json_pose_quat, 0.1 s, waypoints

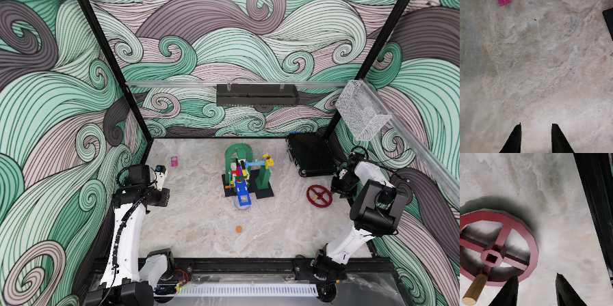R 302 -456 70, 2 -3 -100, -46 -89 2, 39. L 233 324 189, 46 -7 -88, -14 -99 0, 30. Camera -126 57 887, 64 0 -76, 0 -100 0
{"right": {"position": [0.302, -0.456, 0.070], "rotation": [0.012, 0.972, -0.236, 0.015], "gripper": 0.039}, "left": {"position": [0.233, 0.324, 0.189], "rotation": [0.017, 0.968, -0.068, 0.241], "gripper": 0.030}}

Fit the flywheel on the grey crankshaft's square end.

{"right": {"position": [0.296, -0.456, 0.057], "rotation": [0.001, 0.973, -0.230, 0.001]}, "left": {"rotation": [0.015, 0.968, -0.067, 0.239], "gripper": 0.031}}
